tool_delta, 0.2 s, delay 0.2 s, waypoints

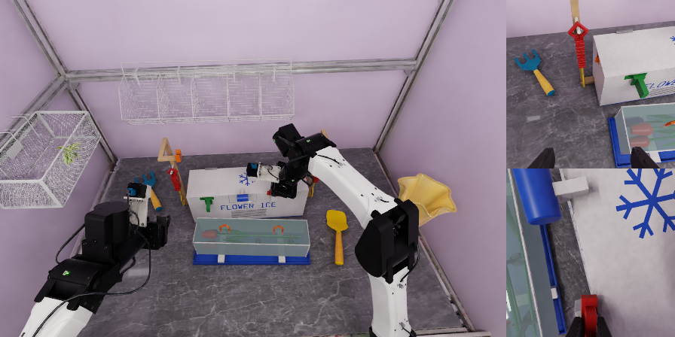R 61 637 475, -33 93 17, 17 -12 98, 13. L -249 563 339, 9 57 81, 99 0 -11, 60. Camera 809, -1 74 67, 100 1 0

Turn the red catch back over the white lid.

R500500500501501595497 L500500500501501500499
